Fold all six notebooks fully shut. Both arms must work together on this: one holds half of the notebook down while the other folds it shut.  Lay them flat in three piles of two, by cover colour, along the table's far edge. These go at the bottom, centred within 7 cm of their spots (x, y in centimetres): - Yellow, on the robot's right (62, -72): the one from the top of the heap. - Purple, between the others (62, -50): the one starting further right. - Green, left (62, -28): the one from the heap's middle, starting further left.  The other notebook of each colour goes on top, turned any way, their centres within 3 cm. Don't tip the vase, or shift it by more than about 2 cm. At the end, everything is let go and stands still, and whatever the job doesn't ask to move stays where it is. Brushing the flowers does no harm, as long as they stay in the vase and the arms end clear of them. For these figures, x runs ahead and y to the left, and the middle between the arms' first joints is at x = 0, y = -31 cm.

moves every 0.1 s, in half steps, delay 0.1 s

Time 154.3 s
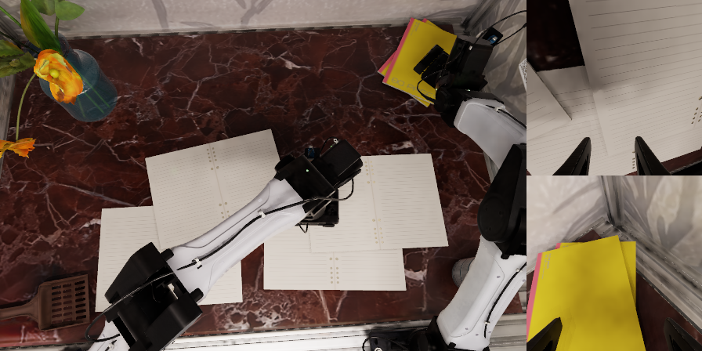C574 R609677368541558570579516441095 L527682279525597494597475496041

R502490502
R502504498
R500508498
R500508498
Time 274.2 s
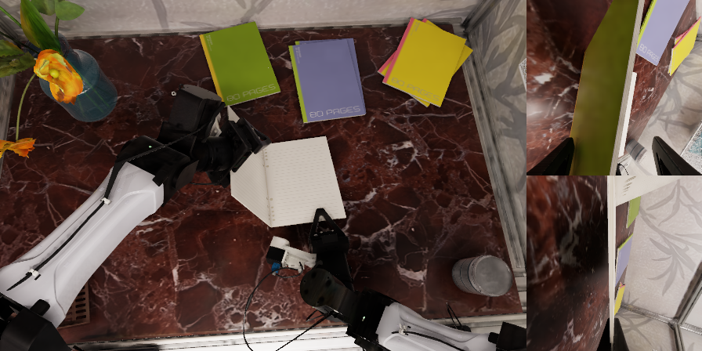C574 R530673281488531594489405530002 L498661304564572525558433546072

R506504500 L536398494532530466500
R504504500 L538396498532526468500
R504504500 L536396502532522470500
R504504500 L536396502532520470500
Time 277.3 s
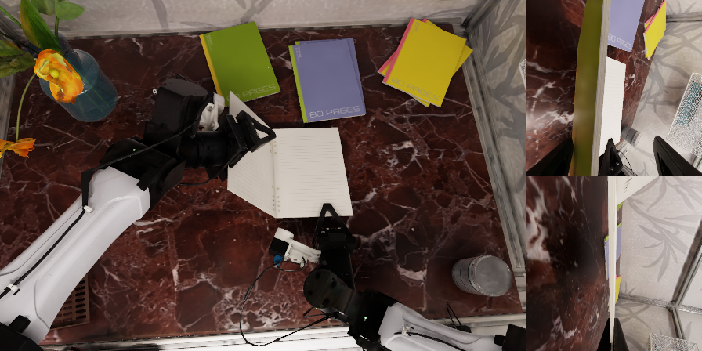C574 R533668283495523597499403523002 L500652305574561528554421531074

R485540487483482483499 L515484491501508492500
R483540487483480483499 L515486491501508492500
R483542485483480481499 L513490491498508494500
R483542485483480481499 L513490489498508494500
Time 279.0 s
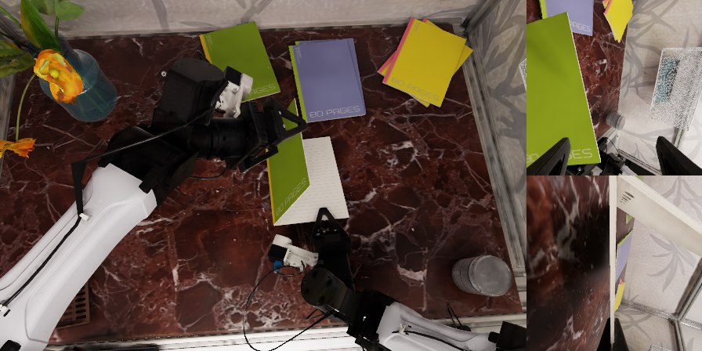C574 R532673281491531595489405530002 L517626300587546519546411506081

R494498498 L415698519463482584505
R494498498 L404732528458474590500
R494498498 L402742530458472590500
R494500498 L398732528461470584500
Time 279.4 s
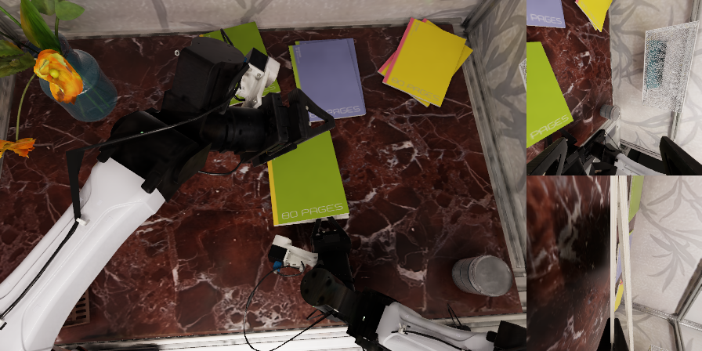C574 R532673281491531595489405529002 L519624299584552515552415503086

R494500498 L396716532465470576500
R494500498 L396706536467470572500
R494500498 L397704538468470570500
R496500498 L397702538470470570500
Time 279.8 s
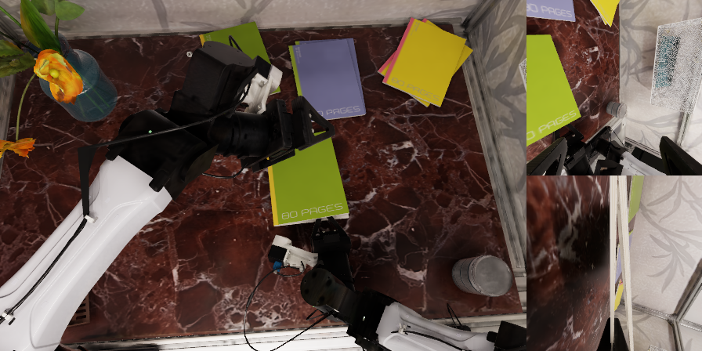C574 R532673281490530595488405529002 L518627298582556514556417504086

L404692534470470566500
L412666523472472560500
L429628510479476551500
L446586501485482541500
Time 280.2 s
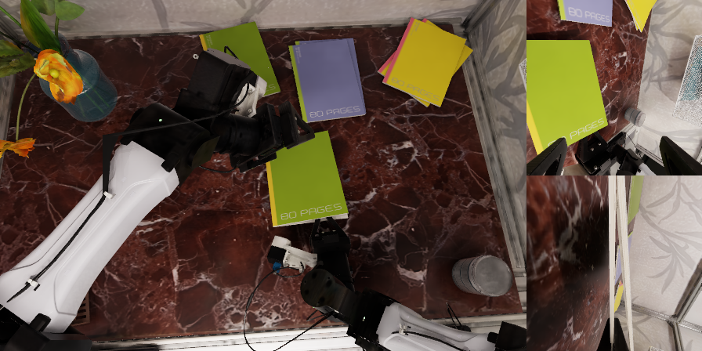C574 R531673281490531595489405529002 L511644302571569512567428516086

L456552499492486532500
L466532502496488524500
L472524504499490520500
L480516507501490514500
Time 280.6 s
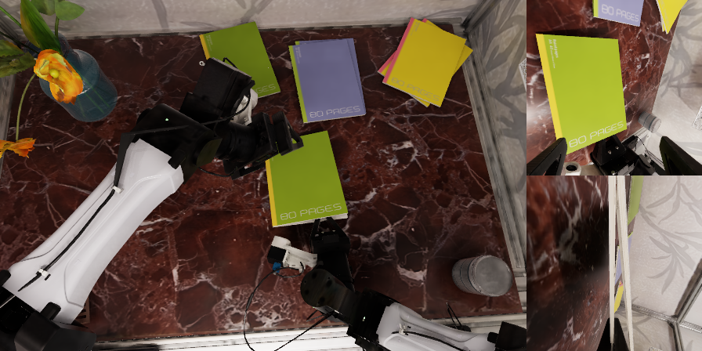C574 R531673281489531595489405529002 L507649301564576512573435520086

L486510507501494510500
L494506506502496506500
L498502502
hold
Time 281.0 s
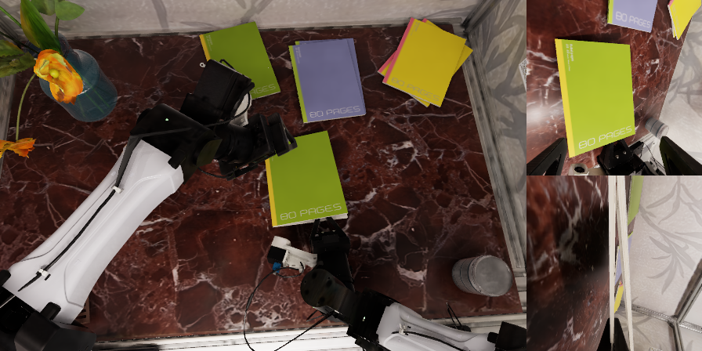C574 R531673281489531595489405529002 L505651302560579514576439522086

L504498500
L504498500
L504498500
L504498500
L504498500
L504498500
hold
L502498502
R500494502 L468474498504500496500
R500488502504502500499 L434452492508500495500
R502462502514504501499 L402444494522492499500
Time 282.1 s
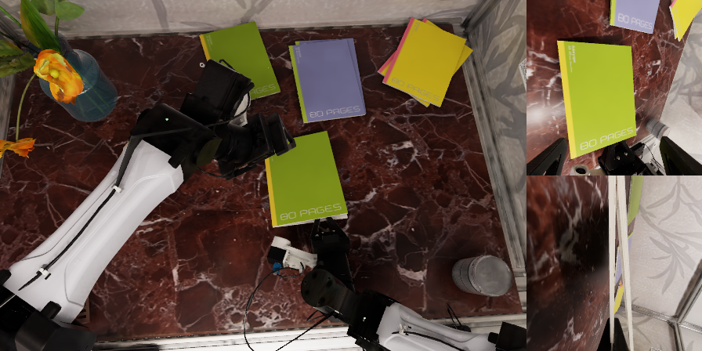C574 R531673281489531594489405530002 L502652302559579514576439523086

R502436502524506504499 L384432499538486506500
R504418504530506504499 L381436484549480513495
R505402510534508508499 L381448480557476520495
R496398528531508518499 L378470464557472524491
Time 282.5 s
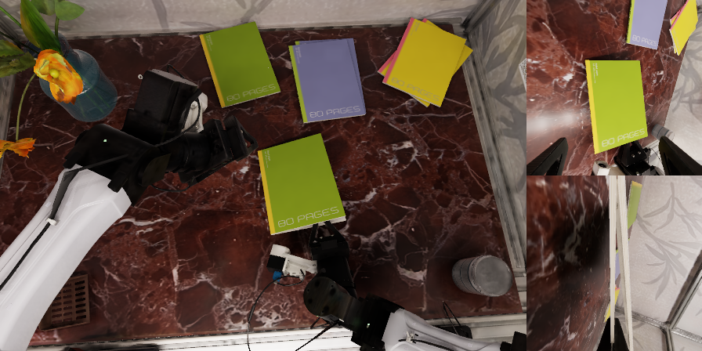C574 R529670278483529594480406526002 L484647297553579531577440522082

R485392543528508528499 L374480462558466528494
R474396566526510532499 L383490455556464530491
R465394586526510534499 L391494453556462530494
R453390613528512538499 L402498458554462527492
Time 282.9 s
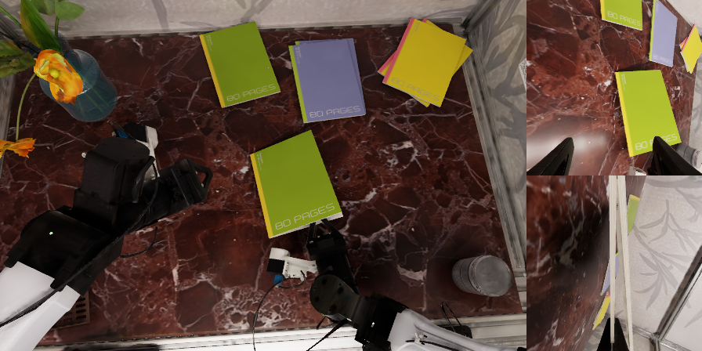C574 R526668282477530593475406524002 L466649286536576554581446522070

R446392631528510538499 L414504459551462525494
R442402655526512536499 L434504470545468519493
R441406671526514534499 L445504477539472516500
R440418685524514532499 L467516484523482515500
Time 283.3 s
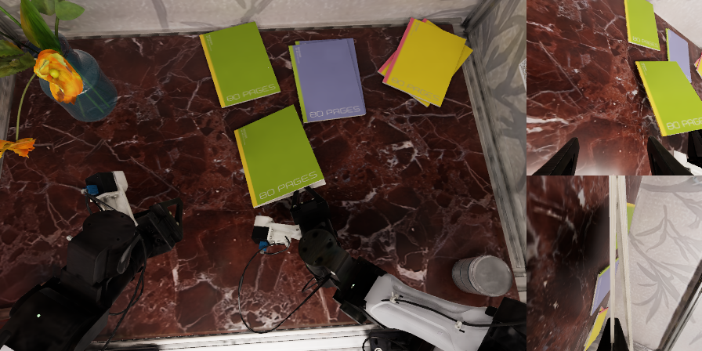C574 R517667300474532591477406526002 L456655276520568571585452522062

R442430689520516527499 L483528483509492515500
R448440687520516525499 L490518493505496510500
R452448683519518523499 L490506499506496506500
R463454668518520525499 L490494505508494502500
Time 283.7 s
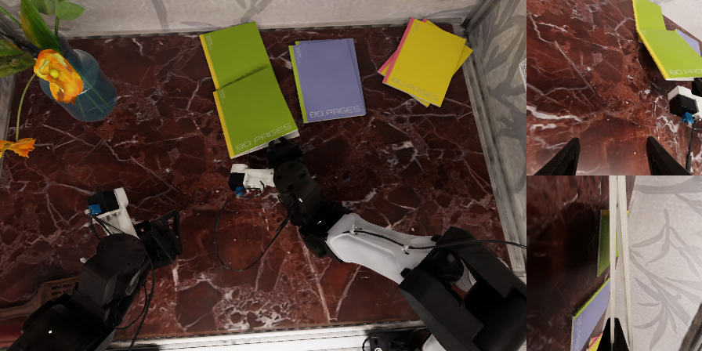C574 R504669326471533590481406528002 L455659274515568571588457522062

R472454657518520525499 L492490505508494502500
R488462631519522523499 L494492504506496502500
R499468614517524523499 L494492504506496502500
R514474589519524519499 L494494504506496500500
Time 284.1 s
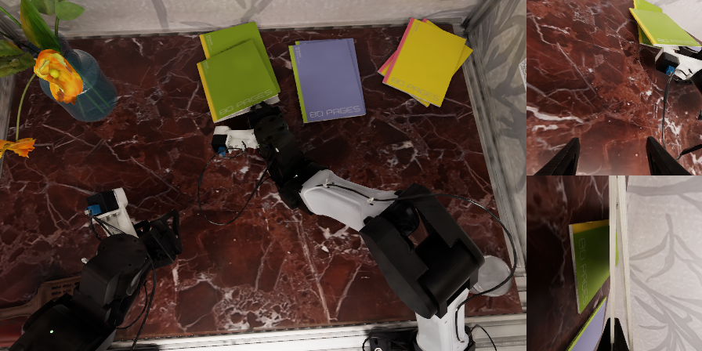C574 R496672343469531590486405528002 L454659274514568572588458523062

R526480570519524515499 L496494502
R535476554517526513499 L498496500
R537472546517526511499 L500494500
R539470543515526511499
